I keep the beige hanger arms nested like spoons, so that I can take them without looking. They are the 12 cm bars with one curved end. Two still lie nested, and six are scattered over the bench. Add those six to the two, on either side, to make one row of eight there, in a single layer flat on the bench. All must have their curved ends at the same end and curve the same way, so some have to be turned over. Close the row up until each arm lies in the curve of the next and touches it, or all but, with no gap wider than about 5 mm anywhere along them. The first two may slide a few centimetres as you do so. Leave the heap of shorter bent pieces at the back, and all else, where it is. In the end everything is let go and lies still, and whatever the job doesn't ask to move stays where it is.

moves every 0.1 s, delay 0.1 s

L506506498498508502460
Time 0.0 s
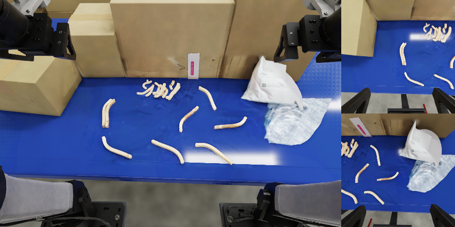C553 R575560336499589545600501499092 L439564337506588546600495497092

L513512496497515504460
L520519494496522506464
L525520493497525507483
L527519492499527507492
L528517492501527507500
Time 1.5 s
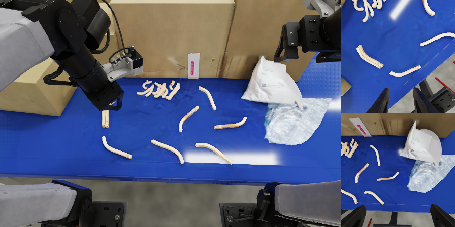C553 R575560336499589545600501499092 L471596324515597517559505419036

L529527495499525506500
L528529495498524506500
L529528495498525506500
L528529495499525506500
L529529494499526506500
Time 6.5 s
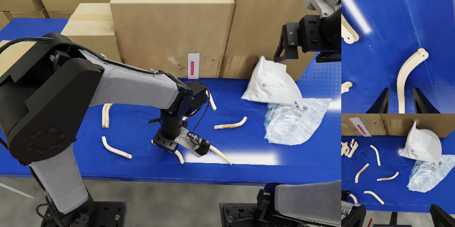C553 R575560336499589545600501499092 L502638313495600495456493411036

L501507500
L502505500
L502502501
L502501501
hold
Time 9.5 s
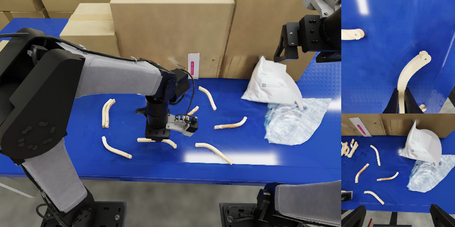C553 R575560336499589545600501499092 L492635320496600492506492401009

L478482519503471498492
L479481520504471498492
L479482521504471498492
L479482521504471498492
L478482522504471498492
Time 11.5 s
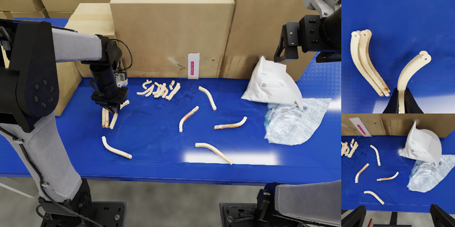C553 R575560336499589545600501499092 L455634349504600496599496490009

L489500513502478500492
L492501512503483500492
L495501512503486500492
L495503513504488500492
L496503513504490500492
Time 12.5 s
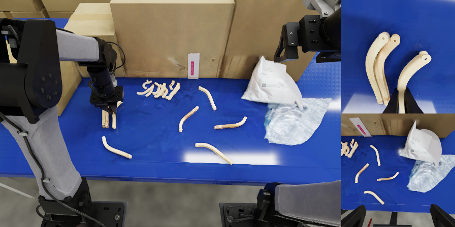C553 R575560336499589545600501499092 L452638351504600497599496514009

L496504505503497501492
L496502505502497501492
L496501506502497501492
L496500506503498501492
L496500506503498501492
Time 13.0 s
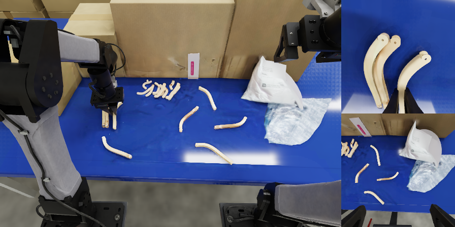C553 R575560336499589545600501499092 L452639351504600496599496514009

L496499506503498501492
L497499504
L497499502
L498499501
hold
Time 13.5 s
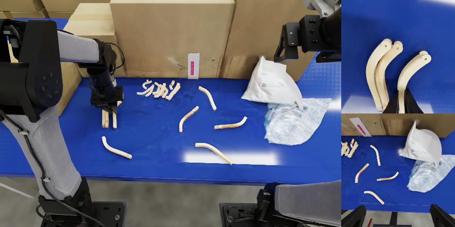C553 R575560336499589545600501499092 L451639353505600499599496516009

hold
L497501500500502500492
L495502501
L493502501
L492502501499503500492
L492502500499504500492
L492502500499504500492
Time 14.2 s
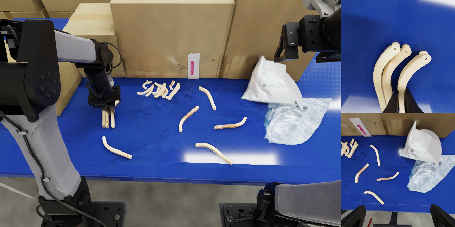C553 R575560336499589545600501499092 L449639353505600500598496517009

L496502500499504500492
L499503500499504500492
L502504500499503500492
L503505500499503500492
L503505500499503500492
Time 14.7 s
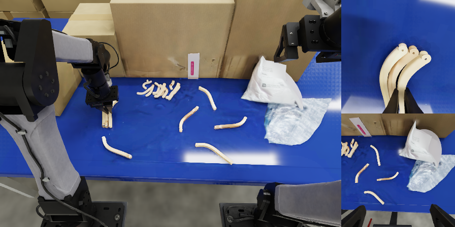C553 R575560336499589545600501499092 L447639353505600500599495516009

L503504500499503500492
L503504499499503500492
L503504499499503500492
L503503499
L502502499
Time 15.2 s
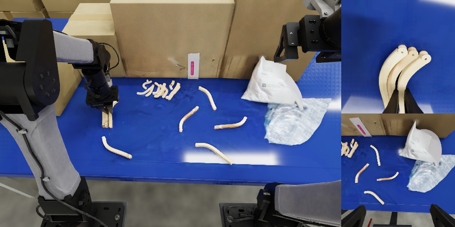C553 R575560336499589545600501499092 L447640353505600499599496515009

hold
hold
L501501499500500500514
L501500500500500500509
L501500499500500500506
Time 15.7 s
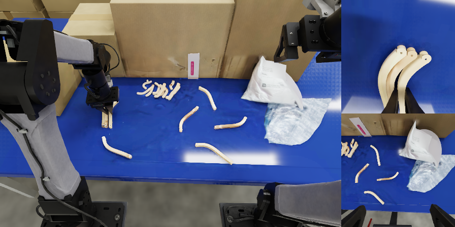C553 R575560336499589545600501499092 L447640353505600499599496515020

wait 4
L500493500
L500487500
L500477500
L500468501
L500462501500498500500
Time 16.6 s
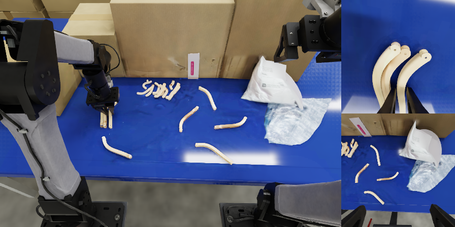C553 R575560336499589545600501499092 L448639353505600498599496515018

L500459500501496500500
L502463489501489500500
L503466480501482500500
L506473470500476500500
L507481460499472500500
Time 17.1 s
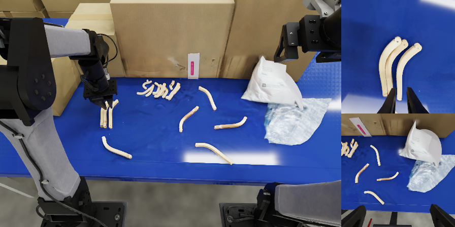C553 R575560336499589545600501499092 L448630352505600501597495525018

L509488453498470500500
L509490453499469500500
L509491456501468500500
L508492460502467500500
L508495462502466500500
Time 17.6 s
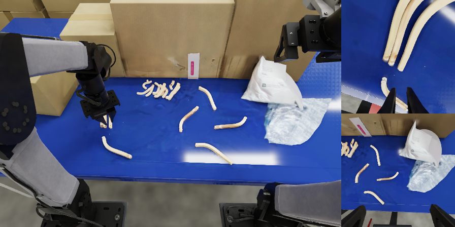C553 R575560336499589545600501499092 L452630332504600498583498555018

L508497466503467500500
L506497479504475500500
L505498484504477500500
L505499487504478500500
L505501485504479500500
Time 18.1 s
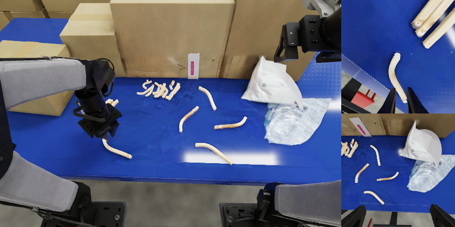C553 R575560336499589545600501499092 L454632321502600498564500577018

L503499489504483500500
L502500495504485500500
L501501498504486499500
L501502498504487499500
L502502498504489499500
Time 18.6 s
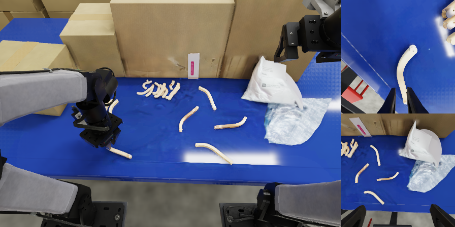C553 R575560336499589545600501499092 L455635316502600499551500586018

L502501499504490499500
L503501500504490499500
L502501500503490499500
L502498501504492499500
L501496502503495499500
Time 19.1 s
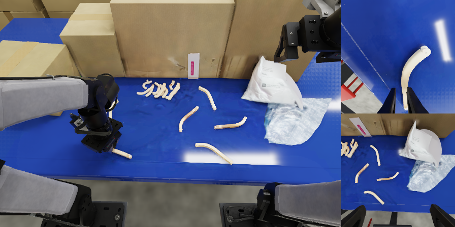C553 R575560336499589545600501499092 L455637314501600500543500590018

L501495502503496499500
L501495503503497499500
L501495502503497499500
L501495502503498499500
L501495501
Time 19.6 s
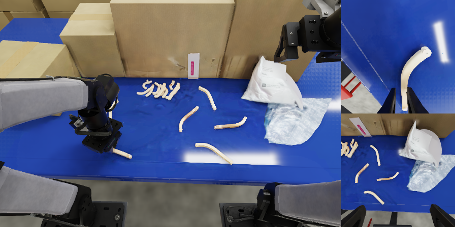C553 R575560336499589545600501499092 L455636315502600502541497591018

L501497500
hold
hold
hold
L500503500499500500518
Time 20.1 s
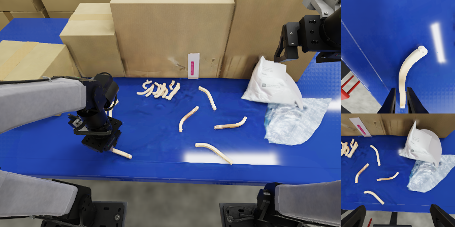C553 R575560336499589545600501499092 L455636316502600503540496592022

L499506501499501500518
L499506501499501500509
L499508501
L500510501
L499511501
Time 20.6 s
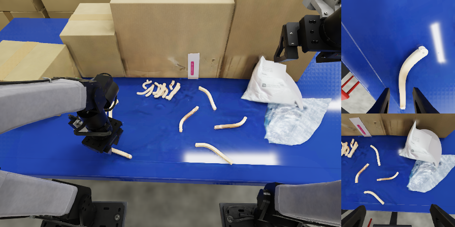C553 R575560336499589545600501499092 L455637315502600503540496592035

L499511502
L500510503
L500509503
L499507502
L499505501
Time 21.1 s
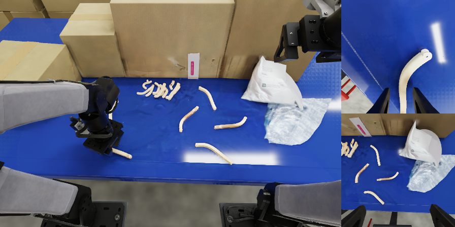C553 R575560336499589545600501499092 L455639316502600503540496592035

L499505501
L499504501
L499504501
L499504500
L500502500
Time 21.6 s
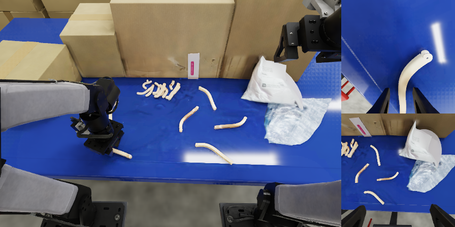C553 R575560336499589545600501499092 L455640316502600503540497592035

hold
hold
hold
R497507500498493498460 L500500500500500500465
R494515501497485496460 L500500500500500500465
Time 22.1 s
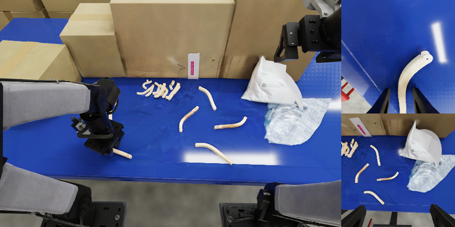C553 R575560336499589545600500501063 L455640316502600503541497591011

R491524501495479495463 L500500500500500500487
R488529503495475494483 L500500500500500500492
R485529505497473494491 L500494500500500500492
R484530507498472494500 L500487500500500500492
R484530507498472495500 L500481501500502500492
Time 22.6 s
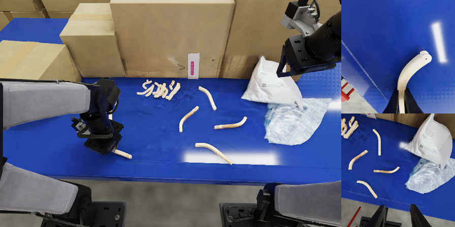C553 R571573336495594535596494528036 L455640316502600502541497591009

R484530507498472495500 L500474501500504500492
R483531508498472495500 L499472510501511500492
R483533507497472495500 L498473515500517500492
R483534507497472495500 L497478523499523501492
R484534507497472495500 L495484528498526501492
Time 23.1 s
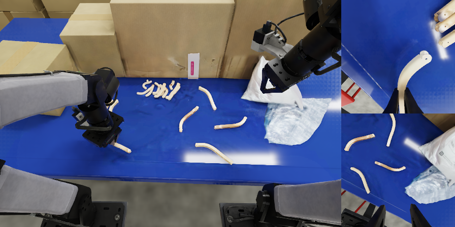C553 R565584337492596528583491555036 L456633322503600505553494584009

R484535506497472494500 L494489532497528501492
R485536506497472494500 L493490535498529501492
R486536505497473494500 L494490537498530501492
R488536504497473493500 L494491537499530501492
R488536504496473493500 L494494537498530500492
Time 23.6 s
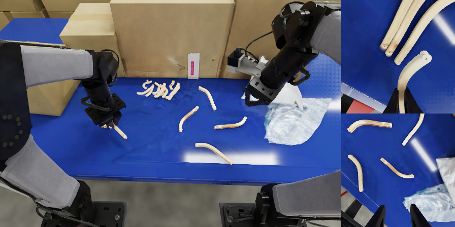C553 R557598338490598519560491580036 L455631338504600503579495561009

R489536503496473492500 L494496536498530500492
R490537503496473492500 L494500533498530501492
R490537501496474492500 L494503531498530501492
R491536501495474492500 L494509521498527501492
R491535501495474492500 L494514514498523501492
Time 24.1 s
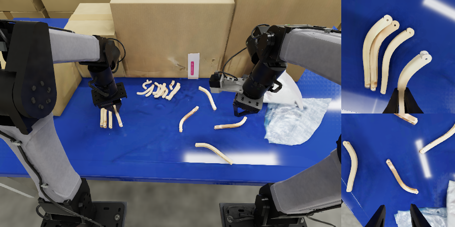C553 R551612339493599510531492595036 L455634351504600500595496529009

R495525500496481494500 L495510507499516501492
R496523498496482495500 L496506508501509500492
R498521497496483495500 L497503509503504500492
R497522496495483495500 L497503508503502500492
R498519494495487496500 L497503507
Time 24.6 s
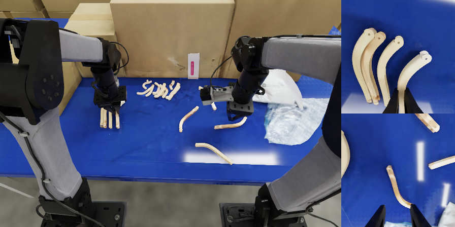C553 R548621341497600507507494600036 L455637352504600498599496516009

R499516494496489496500 L496504504
R500514493496490496500 L496505503
R499515492495490496500 L496505502
R500516492495490496500 L496505502
R500516492494491496500 L496505502
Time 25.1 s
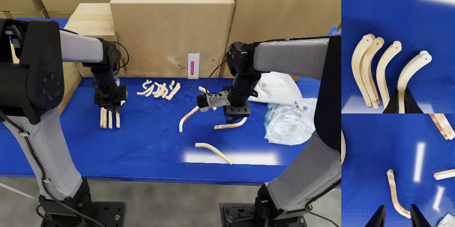C553 R547625341499600506497494600036 L455638352505600499599496515009

R500516491494491496500 L496505502
R500513491495493497500 L496505501
R501509492496495498500 L496504501
R502507491496496498500 L496503501
R502506491496497498500 L496502502
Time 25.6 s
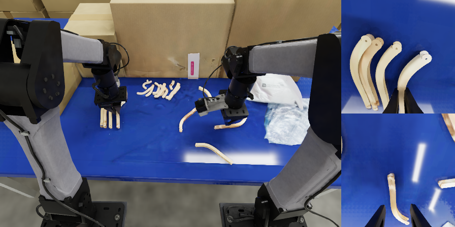C553 R546627342500600505492495600036 L455639352505600499599496515009

R502506490495498498500 L496503502
R502506490495498498500 L497502501
R501505490495498498500 L498501501
R501504491496499499500
R501502493497499499500
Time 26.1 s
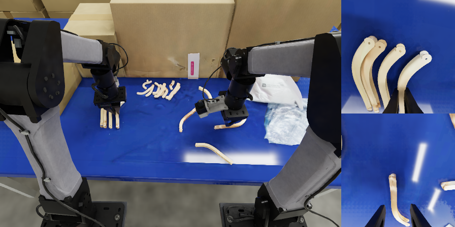C553 R546629340501600503490497599036 L454639353505600499599496516009

R501501494
R501500496
R500500497
R500500498
hold
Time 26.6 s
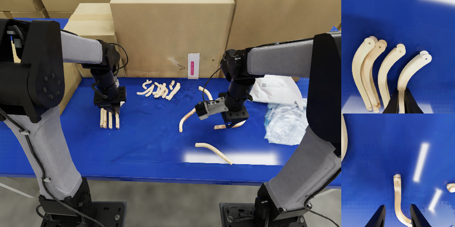C553 R547629339502600501489499599036 L454639353505600499599496516009

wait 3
R497504501 L497500500
R494509501 L493500500499502500492
R494509501 L493500500
R496508503 L492500500
R498505508503502501500 L492499500
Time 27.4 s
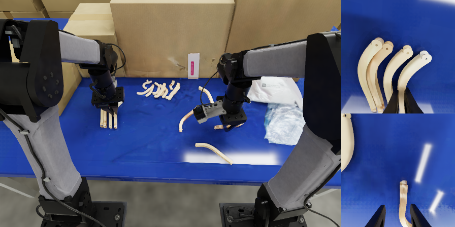C553 R545631337503600498487503599036 L451640352505600498599496515009

R499504509504502501500 L494498500
R499505509504502501500 L494498500
R499505509504502501500 L494498500
R499505509504502501500 L494498500
R499505509504502501500 L497499500
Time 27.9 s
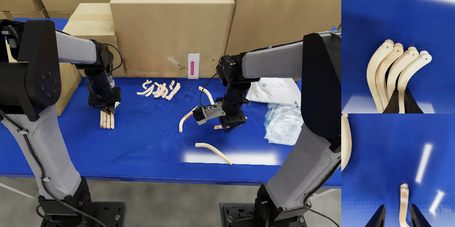C553 R545633337502600498487503599036 L448640353505600498599496515009

R499505508504502501500
R499505508504502501500 L503500500
R499505508504502501500 L504501500
R499504509504502501500 L504501500
R499502509504502501500 L504501500
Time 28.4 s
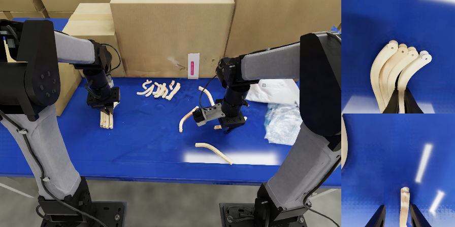C553 R545634337502600498487502599036 L448640352505600498599496515009

R499501509504502501500 L503500500
R499501509504502501500 L503500500
R499501508504502501500 L503500500
R499501507503502501500 L504500500
R500500505 L503500500
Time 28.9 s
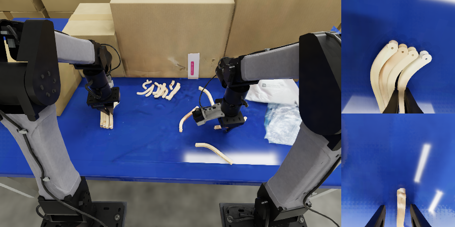C553 R545635338502600500487500599036 L448640352505600498599496515009

R500500503
hold
hold
hold
hold
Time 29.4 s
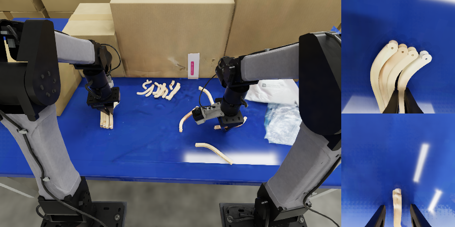C553 R545635339502600501489499599036 L448640352505600498599496514009

hold
hold
hold
hold
R499500500500500500463 L499500500500499500514
R500500500500500500463 L499500500500499500509
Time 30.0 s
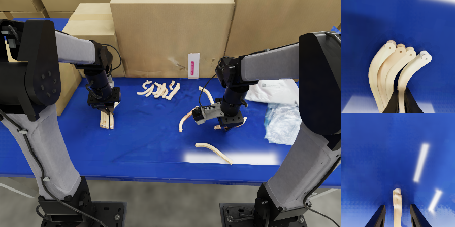C553 R545635339502600501489499599011 L449640352505600498599496515015

R500500500500500500486 L499500500500500500506
R500500500500500500492
R500500500500500500492
R500500500500500500492
hold
L500495500
L500489500
R500494500 L500482500
R500487500 L500475501
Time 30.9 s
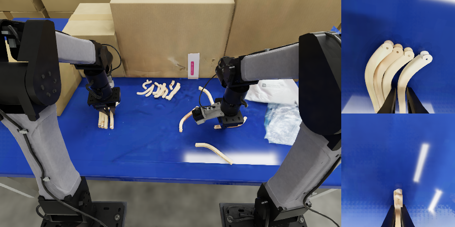C553 R545635339502600501489499599008 L449639353505600498599496515018

R500482500501500501492 L500468500
R499476500502501503492 L499464499
R497472501507502507492 L501466496500498497500
R494469503512504511492 L502468495501497494500
R490468502515505516492 L508469493501495488500
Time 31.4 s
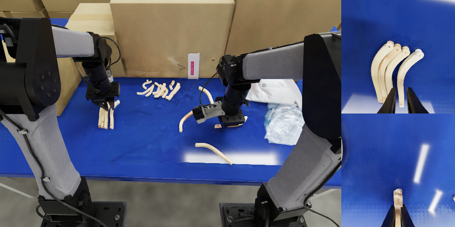C553 R545630339498600505490495599008 L449634354505600497599495515018

R486471500517506518492 L514469493501492483500
R482472502518505521492 L519468493500490480500
R479470506520505522492 L524468493500490477500
R476469509521504524492 L529467492500490476500
R474468509522503525492 L531467491500489475500
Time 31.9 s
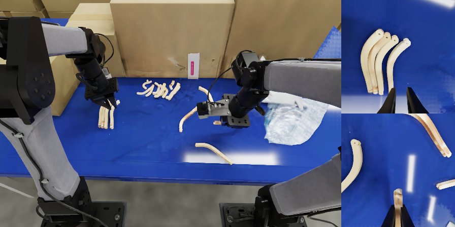C553 R541622335478595521500478598008 L455629352525597497594477524018

R473467509522501525492 L533468490499489475500
R472465510522500525492 L534469488498489474500
R471463510522499526492 L534472485496490473500
R470462510522498526492 L534474484495490473500
R470462509522496526492 L534473485495490473500
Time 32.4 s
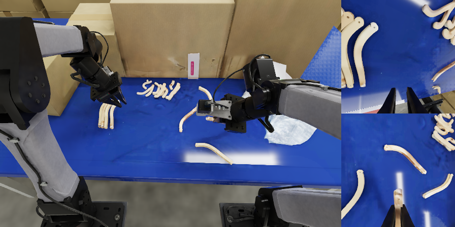C553 R534614333455581539510462592008 L466623350549587499582454535018

R469460509523495526492 L535472486496491473500
R468459508523493527492 L535470489497491473500
R468458507523492526492 L536470492498491473500
R467457506524490526492 L537470494499492472500
R466456505525489526492 L536470495499493472500
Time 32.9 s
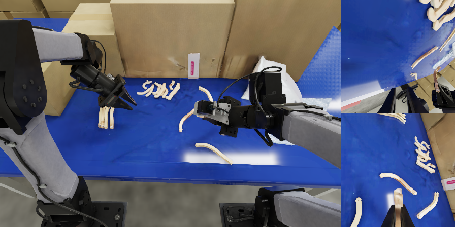C553 R526609332434558548519452585008 L477619345570571499562439549018

R464456503525487525492 L537469495499494472500
R464455503526485524492 L538468496499494472500
R466457503526484523492 L537468496498495471500
R468460502525484521492 L536467496498495471500
R477462501522488516492 L526470499501497477500
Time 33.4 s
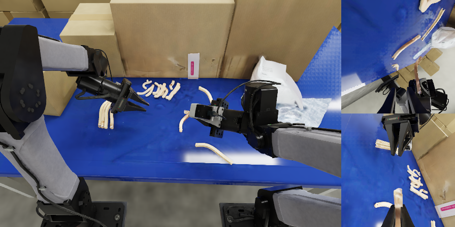C553 R514604330415530544521444580008 L490615342588548501538430560018

R479461501523489514492 L523471499501497479500
R482463500522489513492 L521470501502498480500
R482471498519489512492 L521472498501499480500
R487474498516491509492 L517473499502500483500
R488473498516492508492 L514474499503500485500
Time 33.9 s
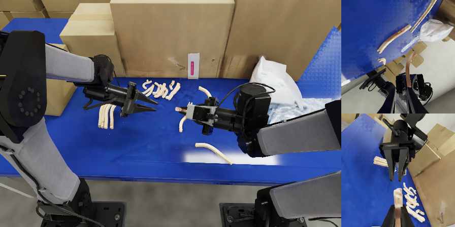C553 R509601331409515538521437575008 L496613342594534503524428565018

R488474498516493507492 L513475500504500486500
R487478498515492507492 L513476498504501487500
R487479499514492507492 L513476498504501487500
R488477500515493507492 L512475498504501488500
R490475501515494507492 L510476498505502489500
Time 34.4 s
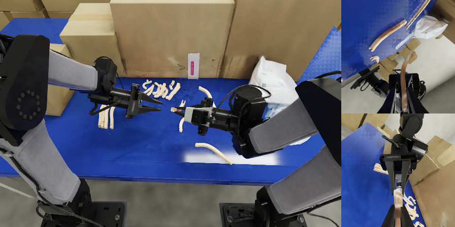C553 R506601330406508532519434573008 L499612342596527505517428568018

R492474502514495506492 L508475499506502490500
R495475503513497505492 L506477499506503492500
R496477502511497504492 L504479497505503493500
R496481501510498503492 L504479496505503493500
R496483502509498503492 L504479496505503493500
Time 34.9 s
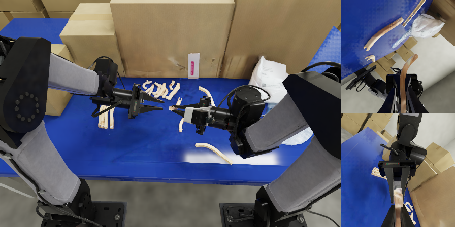C553 R505598330405504530519431570008 L500611342597524506514427567018

R497486501507499502492 L503482497505503494500
R499490501505499501492 L502489497503502496500
R500495500 L501496498
R500496500
R500497500
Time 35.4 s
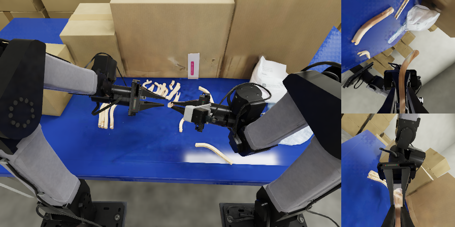C553 R504595330404501529519428566008 L501606342598519504512424564018

R500497500
R500497500
R500498500
hold
hold
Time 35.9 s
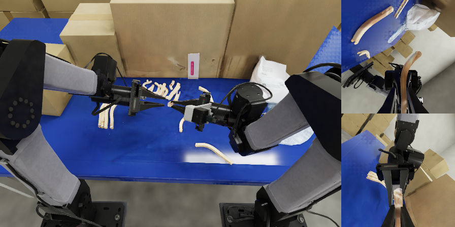C553 R505594330404500529520427565008 L501606341598519504512424564018

hold
hold
hold
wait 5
L506498499502500500528
L510496498503500500528
